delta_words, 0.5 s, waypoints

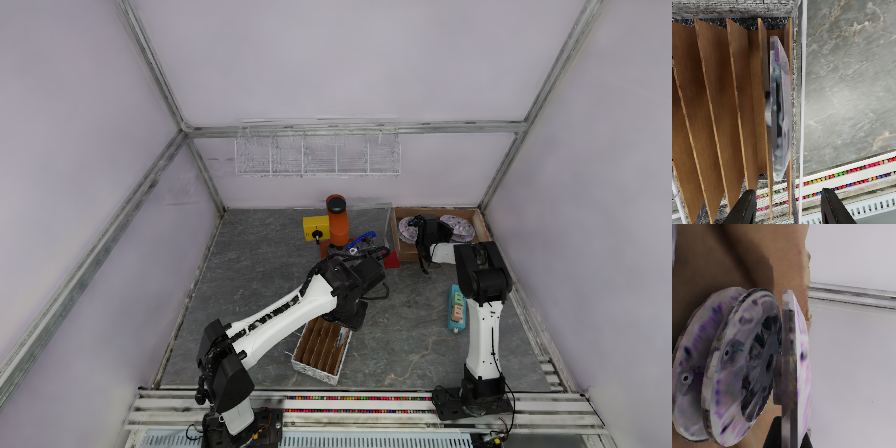R 421 804 675, 74 29 60, 18 -96 23, 6. L 13 711 287, 5 100 8, 94 -2 -34, 37. Camera 882, -1 75 66, 100 2 0

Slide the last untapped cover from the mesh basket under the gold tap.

R right 5 up 12 away 3 tipaway 4 cw 2 close 6 L left 5 down 7 near 4 tipnear 2 ccw 1 tipleft 2 close 1
